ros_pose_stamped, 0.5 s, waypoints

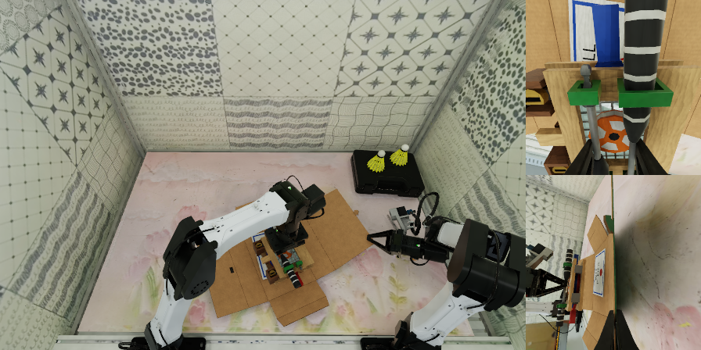R 290 -278 97, 40 86 -33, 19 -42 -89, 3. L 242 -9 128, 0 0 -100, 41 -91 0, 37. Camera -109 49 882, 64 1 -77, 0 -100 0
right_pose: {position: {x: 0.2905, y: -0.2781, z: 0.0967}, orientation: {x: -0.813, y: 0.032, z: -0.222, w: 0.537}}
right_gripper: {position: 0.0025}
left_pose: {position: {x: 0.2424, y: -0.0087, z: 0.1284}, orientation: {x: 0.977, y: 0.211, z: -0.001, w: 0.001}}
left_gripper: {position: 0.0369}

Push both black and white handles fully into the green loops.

right_pose: {position: {x: 0.2865, y: -0.2781, z: 0.0967}, orientation: {x: -0.814, y: 0.031, z: -0.222, w: 0.536}}
right_gripper: {position: 0.0362}
left_pose: {position: {x: 0.2426, y: -0.0087, z: 0.1280}, orientation: {x: 0.978, y: 0.211, z: -0.001, w: 0.002}}
left_gripper: {position: 0.0314}
